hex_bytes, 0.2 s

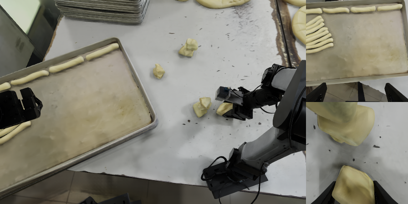R 237 698 296, -51 85 11, 23 1 97, 56. L -342 399 176, -14 89 44, 95 -1 32, 95. Camera 719, -6 90 43, 100 6 0

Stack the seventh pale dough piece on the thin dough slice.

92F8096538058018186CE800800800800800800000
